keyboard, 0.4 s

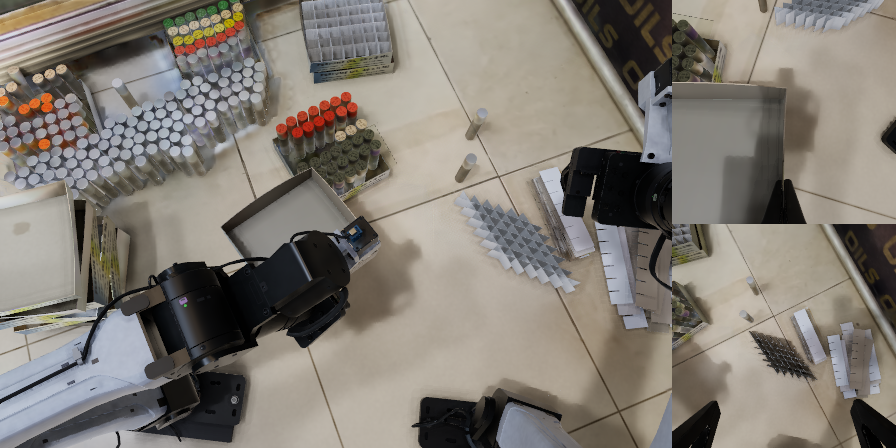R 294 499 206, 6 87 49, 99 0 -11, 95. L -7 629 123, 43 85 31, 60 -1 -80, 3. Camera 810, 0 95 30, 100 0 0

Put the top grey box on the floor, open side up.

L> d39 f24 s4 e7 x2
